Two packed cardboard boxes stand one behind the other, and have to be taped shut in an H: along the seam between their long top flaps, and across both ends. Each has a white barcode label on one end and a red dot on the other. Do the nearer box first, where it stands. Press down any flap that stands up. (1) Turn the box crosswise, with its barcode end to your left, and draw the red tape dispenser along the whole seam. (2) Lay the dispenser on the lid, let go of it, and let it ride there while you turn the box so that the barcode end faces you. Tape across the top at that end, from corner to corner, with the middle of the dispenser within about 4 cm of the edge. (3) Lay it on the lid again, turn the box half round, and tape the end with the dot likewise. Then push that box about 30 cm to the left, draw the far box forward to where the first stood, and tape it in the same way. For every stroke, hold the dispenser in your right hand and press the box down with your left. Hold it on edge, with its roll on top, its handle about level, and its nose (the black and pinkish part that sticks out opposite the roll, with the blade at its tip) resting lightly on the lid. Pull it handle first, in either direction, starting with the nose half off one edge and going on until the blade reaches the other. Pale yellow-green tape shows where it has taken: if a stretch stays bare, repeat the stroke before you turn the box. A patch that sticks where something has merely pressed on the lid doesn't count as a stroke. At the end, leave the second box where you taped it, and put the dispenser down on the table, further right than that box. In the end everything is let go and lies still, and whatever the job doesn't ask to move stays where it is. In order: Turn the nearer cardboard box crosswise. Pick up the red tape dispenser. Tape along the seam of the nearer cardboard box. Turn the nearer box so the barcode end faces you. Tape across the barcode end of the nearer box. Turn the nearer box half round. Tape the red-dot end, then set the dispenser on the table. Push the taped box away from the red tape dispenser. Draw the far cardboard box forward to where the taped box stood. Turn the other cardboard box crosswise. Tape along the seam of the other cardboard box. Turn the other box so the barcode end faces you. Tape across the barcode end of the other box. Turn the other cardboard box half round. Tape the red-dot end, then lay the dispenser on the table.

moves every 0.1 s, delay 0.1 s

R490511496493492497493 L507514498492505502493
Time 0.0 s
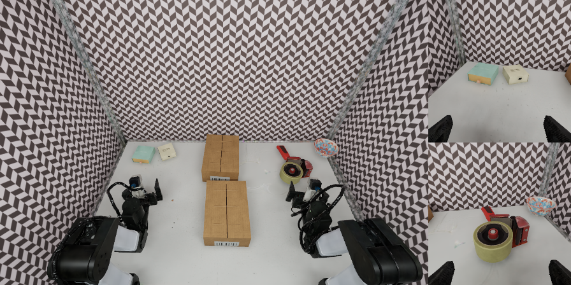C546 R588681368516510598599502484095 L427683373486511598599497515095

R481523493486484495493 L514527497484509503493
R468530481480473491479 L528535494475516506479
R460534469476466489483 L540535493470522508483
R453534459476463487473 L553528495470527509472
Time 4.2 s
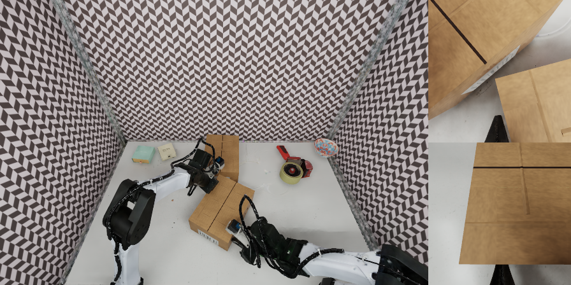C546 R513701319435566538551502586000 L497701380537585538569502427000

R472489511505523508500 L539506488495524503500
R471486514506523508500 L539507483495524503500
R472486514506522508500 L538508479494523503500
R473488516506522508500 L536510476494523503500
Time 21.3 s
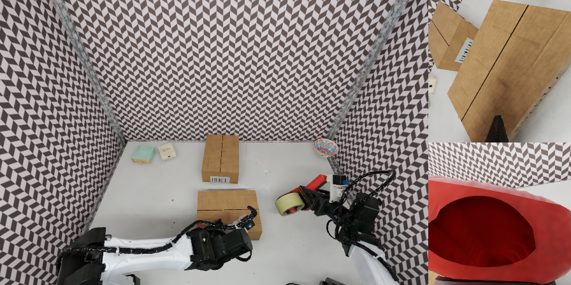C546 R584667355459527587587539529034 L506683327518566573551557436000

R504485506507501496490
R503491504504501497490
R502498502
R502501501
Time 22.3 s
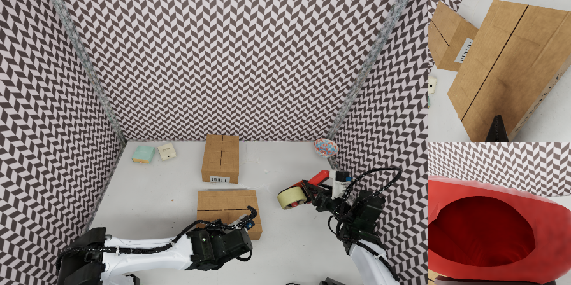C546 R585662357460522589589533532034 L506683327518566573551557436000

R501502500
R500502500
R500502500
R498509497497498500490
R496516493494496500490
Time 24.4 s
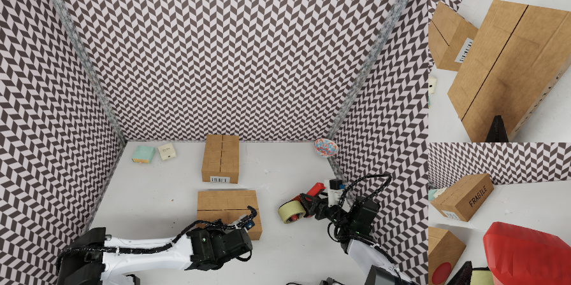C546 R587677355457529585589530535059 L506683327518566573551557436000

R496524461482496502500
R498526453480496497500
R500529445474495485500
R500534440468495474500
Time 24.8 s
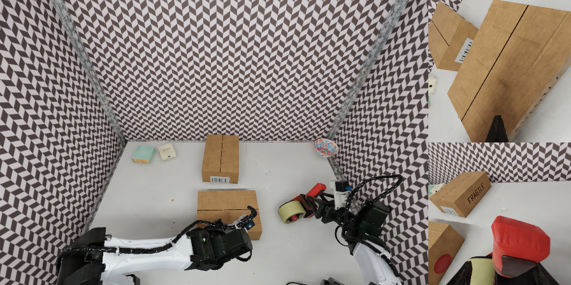C546 R591672349461535585592520534059 L506683327518566573551557436000

R495531437464495464500
R491530433461497458500
R478524440461495457500
R473519450462494457500
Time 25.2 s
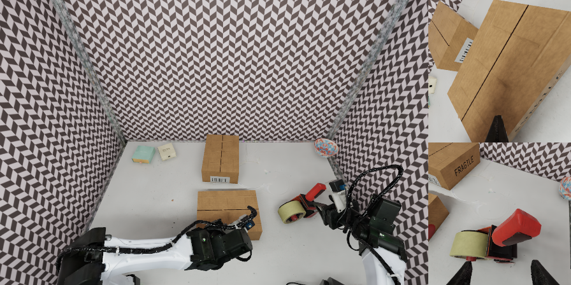C546 R588664340479558579591482537059 L506683327518566573551557436000

R471518466461488455500
R476522478460484451500
R488527490458479446500
R499527496458474442500
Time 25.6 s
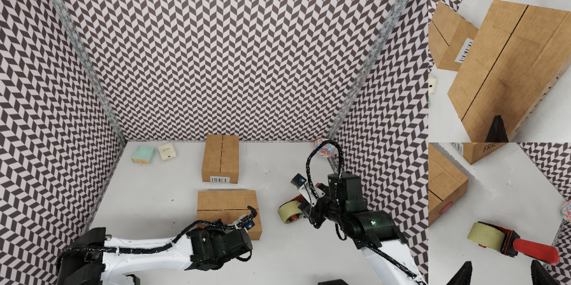C546 R570657340486576564569462561059 L506683327518566573551557436000

R518526498460469440500
R529524498460465440500
R542522493462462441500
R548523492461460442500
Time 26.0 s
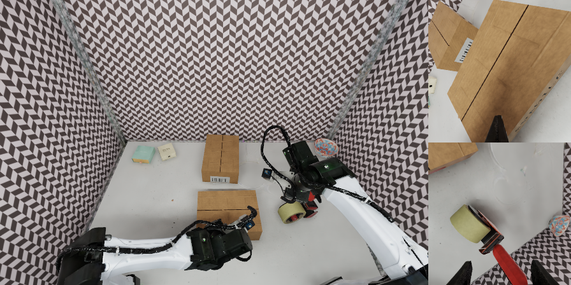C546 R567659352513590542528456585059 L506683327518566573551557436000

R554527485461462445500
R557527483462465447500
R550525476467475459500
R543526470471485469500
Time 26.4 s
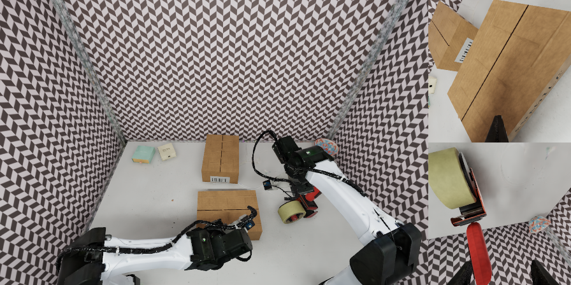C546 R576662357539586534482471594059 L506683327518566573551557436000

R531525469475492478500
R523522470478495483500
R519519471480497486500
R517519471480498488500
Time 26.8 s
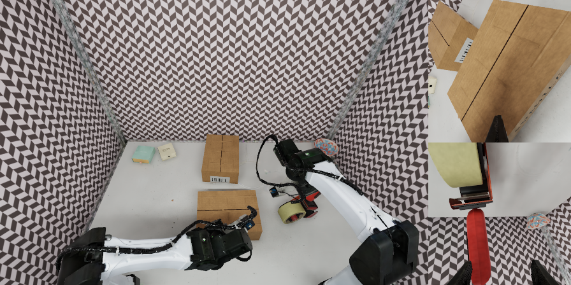C546 R581664357547582532471480594059 L506683327518566573551557436000

R517519470480499488500
R517519470480499488500
R516518471481500489500
R513513475484500492500
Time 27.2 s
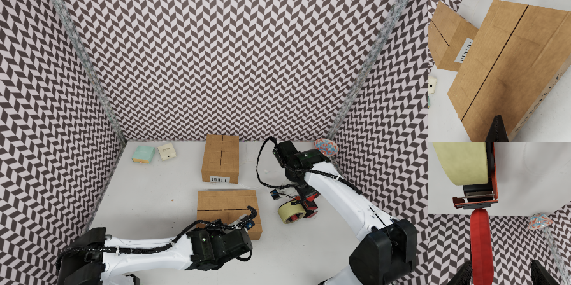C546 R582666356550582528469486594059 L506683327518566573551557436000

R509506480488500494500
R506501484492500497500
R504500488494500498500
R502500492496500499500
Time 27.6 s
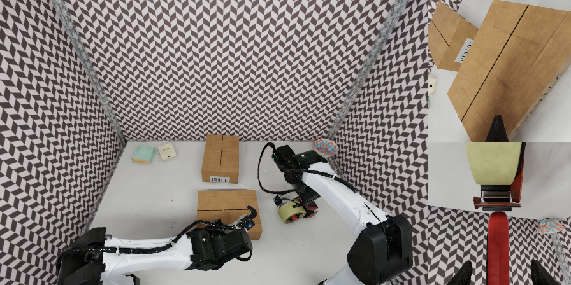C546 R584669352554581521469497595059 L506683327518566573551557436000

R501500495
hold
hold
hold
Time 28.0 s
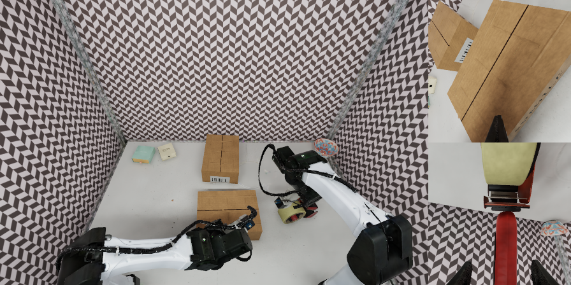C546 R585669350555581518469500595059 L506683327518566573551557436000

hold
R501502504502500501500
R503505508503500501500
R509511512504501501500
R513514515504502501500
R517517516504502501500
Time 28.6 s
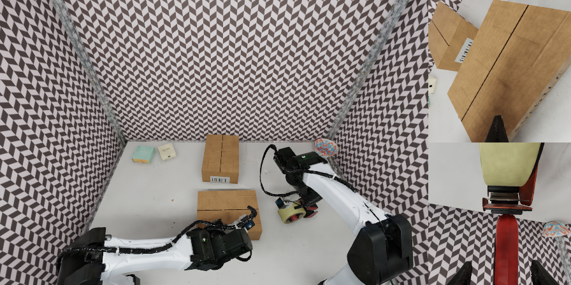C546 R587671350556581517470500595059 L506683327518566573551557436000

R517518516504502501500
R517519515503502501500
R516519514502502500500
R511515512
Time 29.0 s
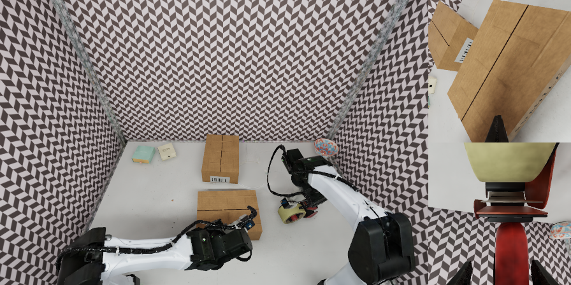C546 R594677352556581516474499597059 L506683327518566573551557436000

R507512508501501500500
R502506506501501501460
R501504505501501501460
R501504504501501501460
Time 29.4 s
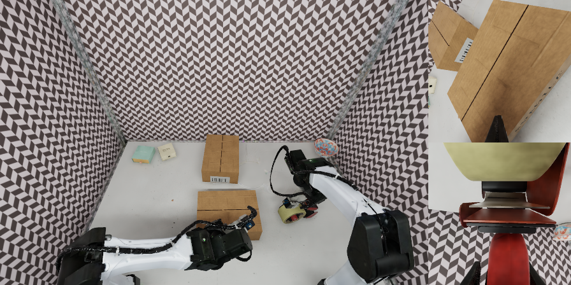C546 R596679354557581516475499597034 L506683327518566573551557436000

R501504501499500501474
R501504501499500501474
R500504501499500501474
R500504501
R500504501
R500504501
R501503500
R501503499498500500490
R501497498
R502490497
R500478496500500502490
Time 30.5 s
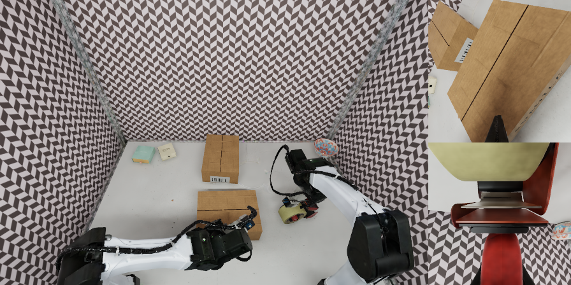C546 R596679354557581516475498597027 L506683327518566573551557436000

R499466495501500504490
R491450493506500512490
R483435494513500519490
R471422496521502528490
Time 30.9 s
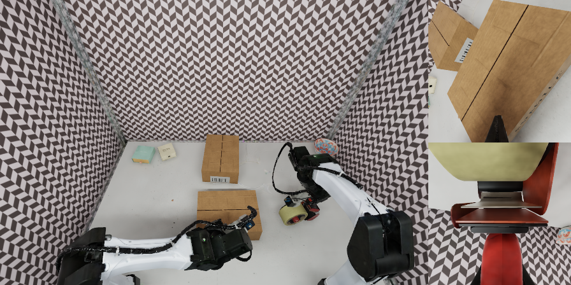C546 R596676352551585511477501597027 L506683327518566573551557436000

R462414495526503534490
R449418495525503538490
R440427496523504541490
R428440499519503542490
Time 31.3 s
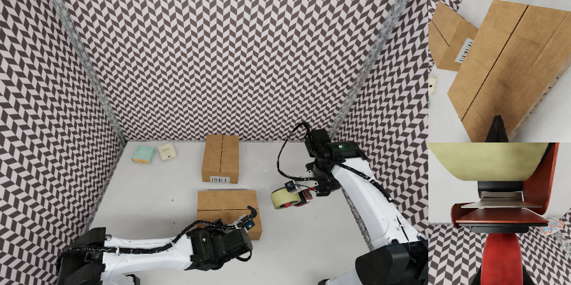C546 R588655352527593526482479596027 L506683327518566573551557436000

R418447501517502544490
R407454501513500546490
R401459502511500547490
R398465501506499547490
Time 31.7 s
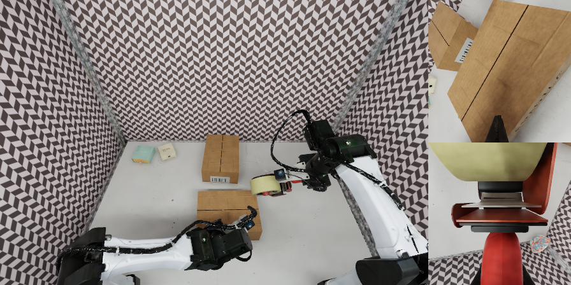C546 R569647351498595532493468594027 L506683327518566573551557436000

R395470501502498547490
R393476500498498546490
R392479498495497545490
R393486494490496542490
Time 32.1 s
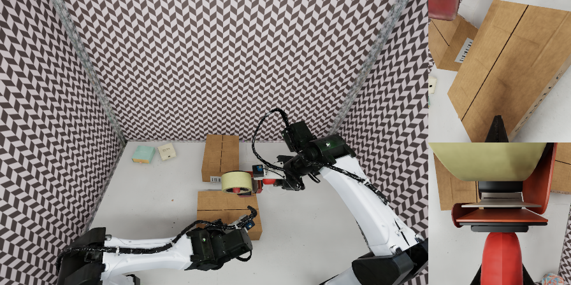C546 R544648349471592525500474597027 L506683327518566573551557436000

R395491491486495540490
R403494492484496535490
R410494493484496532490
R428487496490496527490
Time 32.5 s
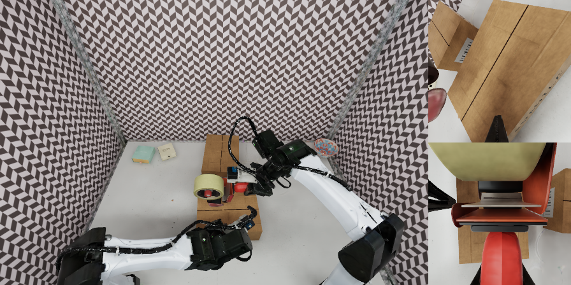C546 R522659346454589505503495600027 L506683327518566573551557436000

R444479497496496524490
R458466498501496522490
R465459498504496522490
R467458497505496522490
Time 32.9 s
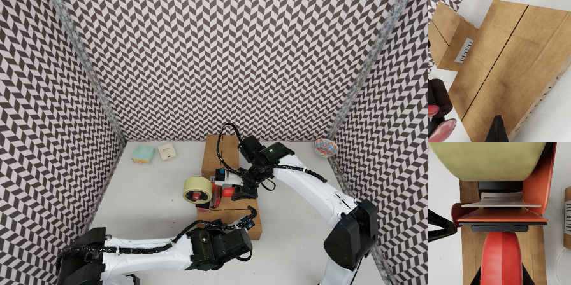C546 R513666346451587496504506600027 L506683327518566573551557436000

R467458498506496521490
R468458498506495521490
R468458497506495521490
R471459497505495520490
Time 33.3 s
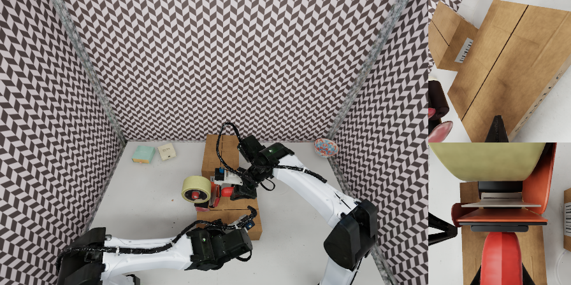C546 R512666346449586497505507600027 L506683327518566573551557436000

R475462498505496518490
R482466499505497515490
R488474499504497511490
R493484498502498507490
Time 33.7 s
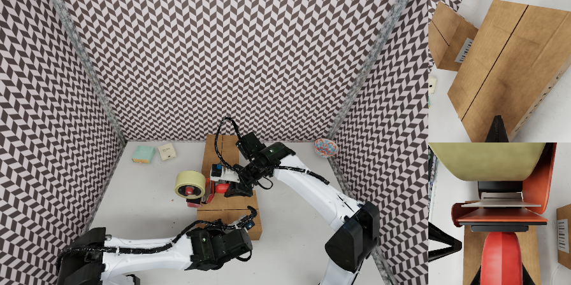C546 R507659346440580499502503600027 L506683327518566573551557436000

R496494499500498504490
R499503500
R501506500
R501506501
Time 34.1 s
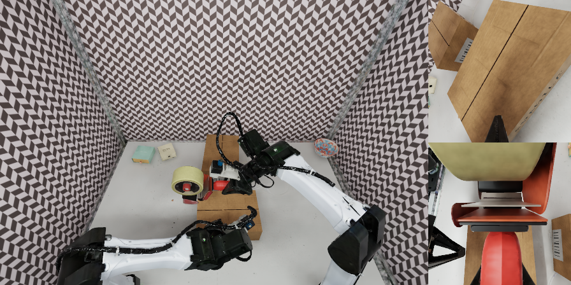C546 R505654346435576499500501600027 L506683327518566573551557436000

R501506501
R501506501
R501506501
R501506501
R501506501
R501506500
R501506500
R498509506502500500490 L503503502501498498500
R496512511506500502490 L507505504501497497500
R497528513506500501490 L508514504500497498500
R498539513507500500490 L507522504499497500500
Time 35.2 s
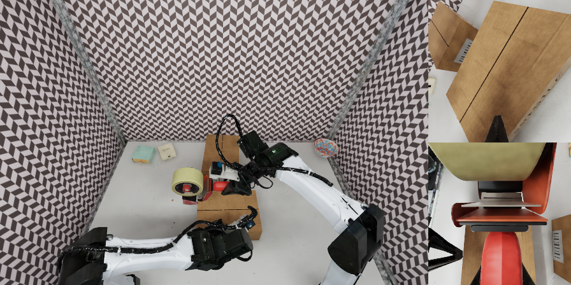C546 R504658346435576499499500600027 L507684327518566573552556436000

R501543509505501499490 L502525501498498502500
R503541507504501499490 L498526499497500503500
R505532506504502498490 L494522498497500503500
R506525505503502497490 L495519498497500503500
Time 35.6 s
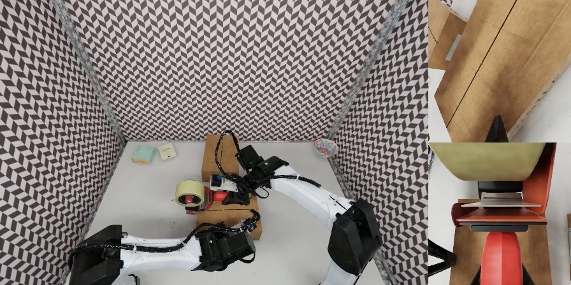C546 R505676345437577496498503600027 L507691327515568572551557435000

R509520505502502495490 L497513499497500502500
R511518503501503493490 L498510499
R511515502501502493490 L497509499
R511513502500501494490 L497509499
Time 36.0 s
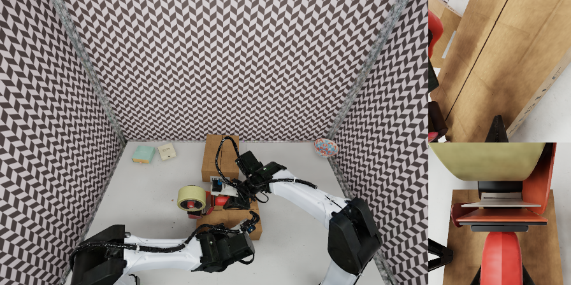C546 R506679345438579497499503600027 L507692327515568572551557435000

R518512500500500494490 L497509499
R526512499500499494490 L497509499
R537512498500499494490 L497509498
R548511497499499493490 L497509498498500502500
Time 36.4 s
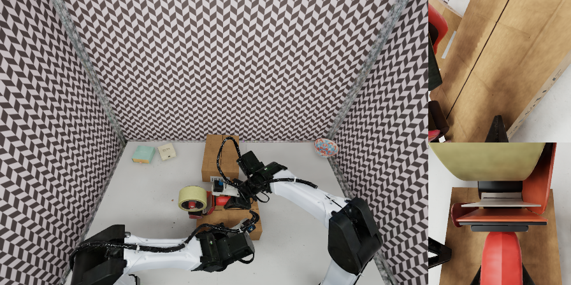C546 R507680346437578496496502600027 L507692327515568572551556435000

R554509495500499492490 L496508498498500503500
R555508493499499491490 L496508497498500503500
R554508490498499491490 L496508497498500503500
R553508487497498492490 L496508498498500503500
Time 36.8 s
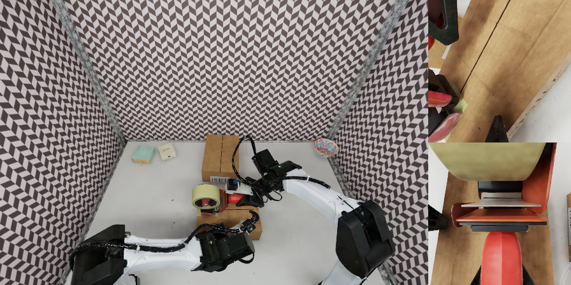C546 R520680348437577499497499600027 L507692327515568572552556436000

R553509486496498492490 L496508498498500503500
R553509484495498492490 L496507498499500503500
R552509483494497493490 L496507498499500503500
R552509481494497493490 L496507498499500503500
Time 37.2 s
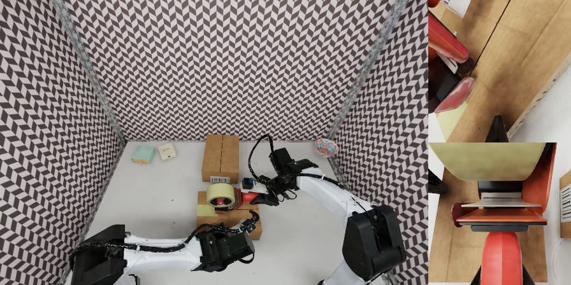C546 R533679350437578501497496600027 L507692327515568572552556436000

R551508479493497493490 L496507498498500503500
R550508477492497493490 L496508498498500503500
R549508476491497493490 L496507498498500503500
R548508476491497494490 L496507498498500503500
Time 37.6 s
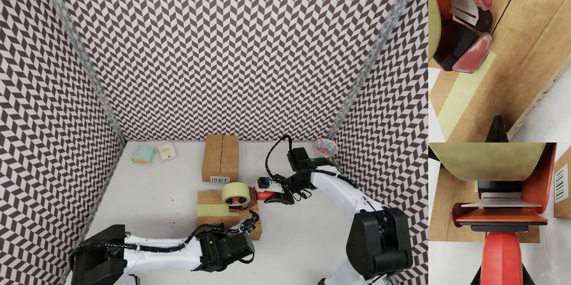C546 R546679351437578503496493600027 L507692327515568572552556436000

R547507476490497494490 L496507498498500503500
R546506477490496494490 L496507498498500503500
R545505477489496495490 L496507498498500503500
R544505478488497496490 L496507498498500503500
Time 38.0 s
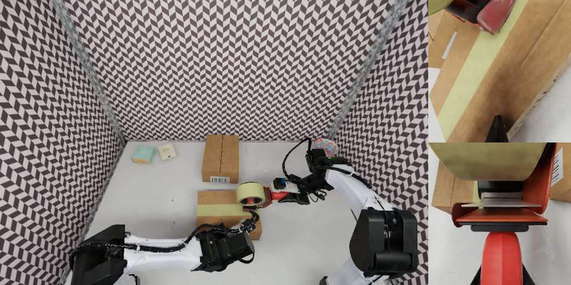C546 R559679351438578506496490599027 L507692327515568572552556436000

R540505477486499497490 L496507498498500503500
R536504476484500498490 L496507498498500503500
R524498477483503500490 L494508498498500504500
R515491478482506501490 L493508497498500505500
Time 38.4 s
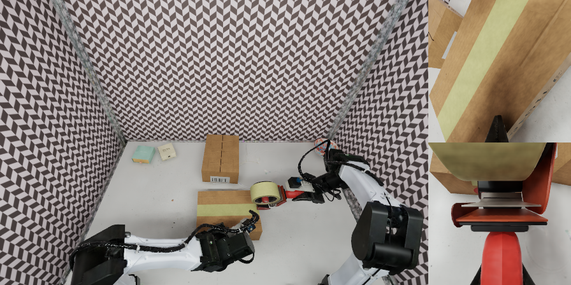C546 R572679353440580508497488599027 L507692327515568572552556436000

R505481481484516504490 L492501498499500506500
R499473483485525507490 L490494498499500506500
R494470482488534509490 L497481497497505505500
R490467482491540511490 L504470496495509503500
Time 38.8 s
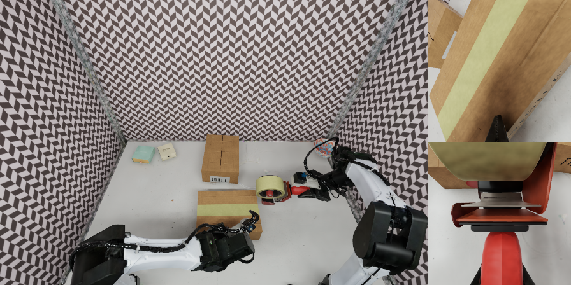C546 R577675355443580515510488599027 L507692327515568571551556435000

R485472479492541513490 L509466504490522499500
R483477481492540515490 L514462512487532494500
R482484486493538515490 L507461532486539491500
R482487490495537514490 L504464544486543489500
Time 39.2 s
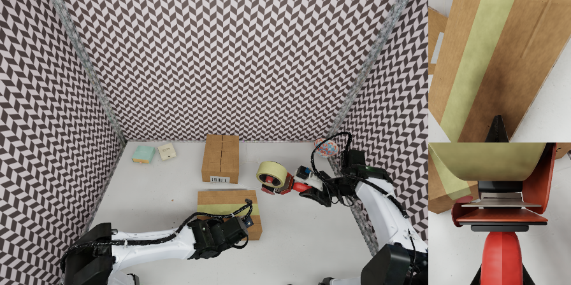C546 R575666351448577538545488588027 L504691330521580557538547420000

R484491493496537511490 L501469554487543489500
R489492497498539508490 L499472556487543488500
R493493501500540507490 L502481555486542486500
R496492505502542506490 L501488553485541484500
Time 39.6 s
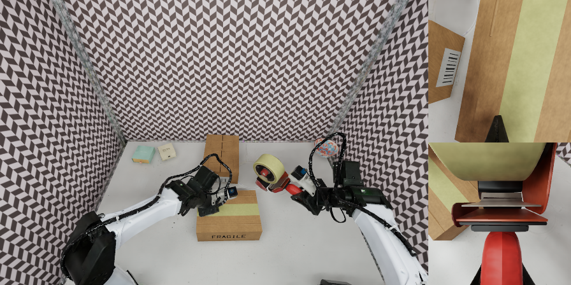C546 R566664346453573550569496572027 L498687352539586533518528406000

R497492509505544505490 L501500547486536478500
R498489512508546504490 L501510542488532474500
R496487514511546505490 L500522522490522476500
R496484517513548505490 L500527509493515480500
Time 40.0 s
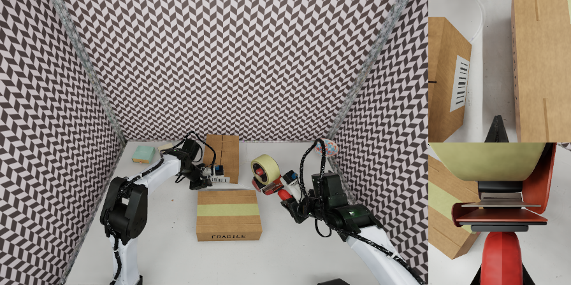C546 R558666341465574557586501551027 L493695373558581504497507400000

R493482519516548506490 L502515497497508487500
R490481520518548506490 L505503496500505492500
R487483521518547506490 L507494498502503495500
R486484520519547505490 L507490502503503497500
